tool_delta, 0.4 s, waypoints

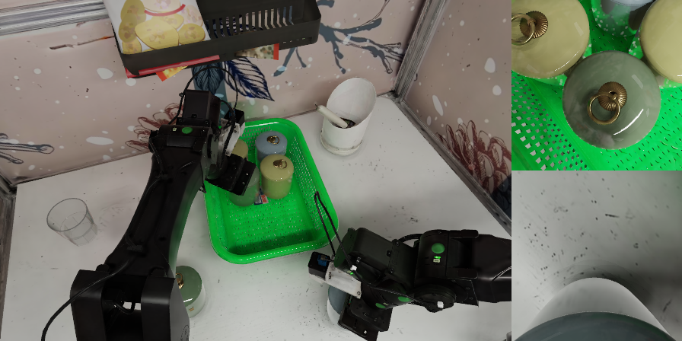R 172 639 193, -23 97 11, 41 -1 91, 79. L -65 569 437, 20 87 45, 90 2 -43, 86. Camera 717, 0 79 61, 100 0 0

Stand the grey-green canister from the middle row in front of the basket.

R526498498501512499484 L502508499496500503501
